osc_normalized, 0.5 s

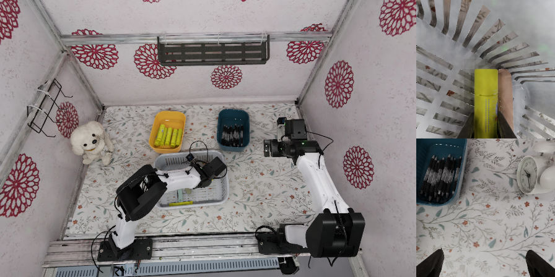R 339 -306 194, 56 0 -83, 1 -100 1, 91. L 315 -13 21, 54 -5 -84, 50 -79 36, 23. Camera -113 1 951, 55 -3 -83, -4 -100 1

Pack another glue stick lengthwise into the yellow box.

[0.000, 0.000, 0.000, 0.000, 0.000, 0.000, -1.00, -0.126, 0.104, 0.240, 0.149, 0.084, -0.067, 0.72]
